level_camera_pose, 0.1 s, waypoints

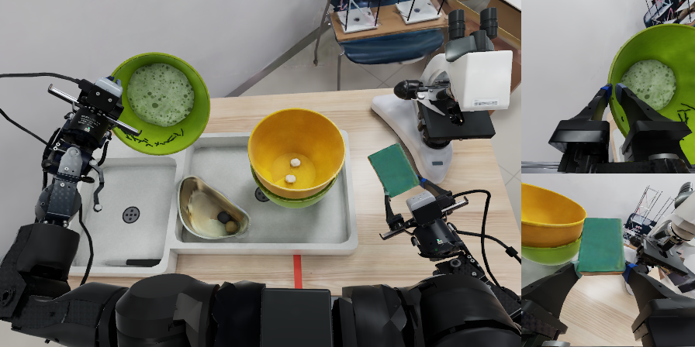R 226 661 278, -26 21 94, 90 -30 32, 55. L -336 496 452, 14 14 98, 73 66 -20, 6. Camera 864, -8 90 43, 100 9 0
R556665319474521594590470532055 L416624363514514598573566480006

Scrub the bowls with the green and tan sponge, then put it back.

R556665319474521594590470531013 L409624361506512599580559488000
